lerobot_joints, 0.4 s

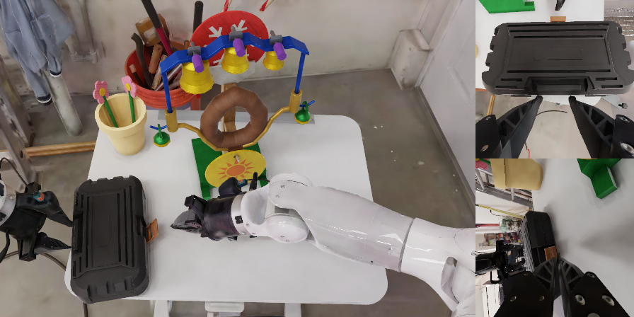R joints -31 -49 0 -96 145 19 -16, 394 83 51, 15 80 -58, -11 -56 -82, 0. L joints -38 -38 85 -96 -60 -8 -35, 368 297 51, 7 -42 -91, -99 -16 0, 50. Camera 7 -15 868, 56 -3 -83, -1 -100 3
{"right_j1.pos": -31.3, "right_j2.pos": -49.2, "right_j3.pos": 0.1, "right_j4.pos": -95.5, "right_j5.pos": 145.5, "right_j6.pos": 18.9, "right_j7.pos": -15.9, "right_grip.pos": 0, "left_j1.pos": -37.8, "left_j2.pos": -37.8, "left_j3.pos": 85.4, "left_j4.pos": -95.6, "left_j5.pos": -60.4, "left_j6.pos": -8.1, "left_j7.pos": -35.3, "left_grip.pos": 58}

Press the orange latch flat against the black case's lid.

{"right_j1.pos": -31.3, "right_j2.pos": -49.2, "right_j3.pos": 0.1, "right_j4.pos": -95.5, "right_j5.pos": 145.5, "right_j6.pos": 18.9, "right_j7.pos": -15.9, "right_grip.pos": 0, "left_j1.pos": -36.2, "left_j2.pos": -38.1, "left_j3.pos": 84.8, "left_j4.pos": -94.8, "left_j5.pos": -60.2, "left_j6.pos": -8.6, "left_j7.pos": -34.7, "left_grip.pos": 58}
